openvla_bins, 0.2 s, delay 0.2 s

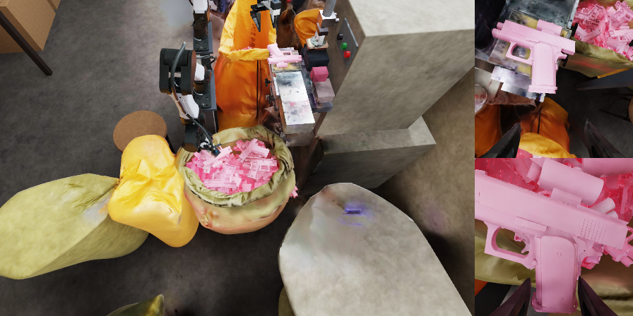R -153 -45 1178, 10 46 88, -68 68 -28, 47. L 124 -558 1090, 16 86 49, -92 30 -23, 64. Camera 811, 0 -45 -89

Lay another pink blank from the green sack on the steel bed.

137 124 113 129 133 133 51 119 114 133 128 128 126 179
